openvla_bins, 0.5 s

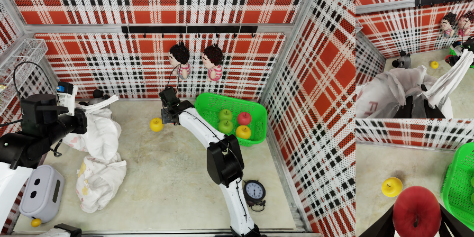R -19 -13 979, -6 3 100, 99 -10 7, 62. L -311 -19 675, 11 -35 93, 99 10 -7, 16. Camera 889, 0 -64 -77

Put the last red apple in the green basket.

179 102 130 133 141 146 143 128 128 128 128 128 128 0
